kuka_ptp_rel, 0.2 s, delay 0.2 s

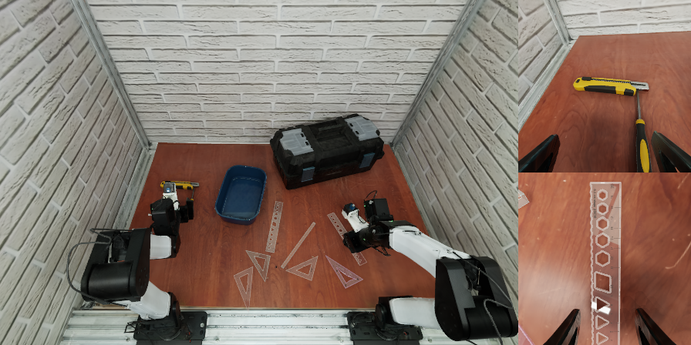R joints 4 76 32 -26 -7 -17, 257 -271 30, 32 13 -94, 38 -93 0, 49. L joints 5 89 21 43 -7 5, 378 360 82, 88 20 -43, 16 -98 -12, 89. Camera -118 53 878, 62 0 -78, 0 -100 0

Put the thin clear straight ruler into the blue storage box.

R: PTP_REL {A1 0.02, A2 1.40, A3 -0.60, A4 1.99, A5 0.01, A6 0.02}
R: GRIP(47.7)
